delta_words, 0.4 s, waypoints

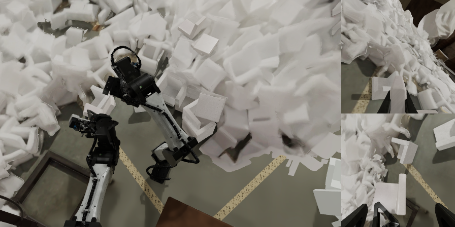R -204 766 497, -52 78 36, 81 58 -8, 94. L -325 820 440, -63 17 76, 54 -61 58, 15. Camera 1133, 0 88 47, 100 0 0

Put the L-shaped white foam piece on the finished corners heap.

R left 17 down 29 near 8 tipnear 4 ccw 2 open 1 L right 1 up 2 tipaway 0 close 15
